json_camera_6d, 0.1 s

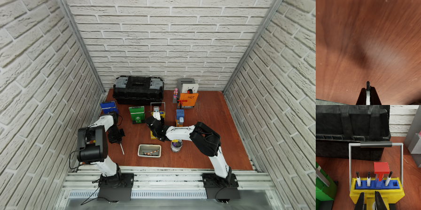R -11 73 926, -3 -52 85, 100 -3 2, 13. L -262 256 874, 7 74 67, 90 -34 28, 5. Camera 885, 1 -62 -78
{"right": {"position": [-0.011, 0.073, 0.926], "rotation": [-0.013, -0.853, -0.522, 0.999, -0.029, 0.022], "gripper": 0.013}, "left": {"position": [-0.262, 0.256, 0.874], "rotation": [-0.435, -0.582, 0.687, 0.898, -0.341, 0.280], "gripper": 0.005}}

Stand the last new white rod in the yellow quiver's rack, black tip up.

{"right": {"position": [-0.011, 0.073, 0.926], "rotation": [-0.016, -0.854, -0.521, 0.999, -0.031, 0.021], "gripper": 0.013}, "left": {"position": [-0.262, 0.249, 0.869], "rotation": [-0.441, -0.590, 0.677, 0.895, -0.347, 0.280], "gripper": 0.000}}
